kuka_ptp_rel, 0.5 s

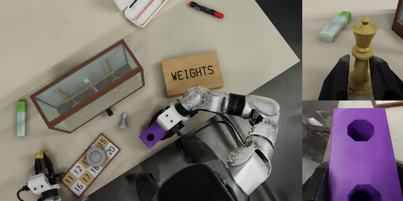R joints -32 -54 40 -17 29 15 54, 196 -28 49, -11 82 -57, 99 12 -1, 50. L joints -15 33 30 39 -19 -14 -51, 325 319 35, 96 -23 -14, -23 -97 -1, 17. Camera 151 26 952, 15 -10 -98, -54 -84 0

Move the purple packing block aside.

R: PTP_REL {A1 -0.02, A2 0.06, A3 0.00, A4 0.11, A5 -0.09, A6 -0.16, A7 0.15}
R: GRIP(43.7)
L: PTP_REL {A1 -0.03, A2 0.12, A3 0.15, A4 -0.17, A5 0.11, A6 0.00, A7 0.12}
L: GRIP(32.5)
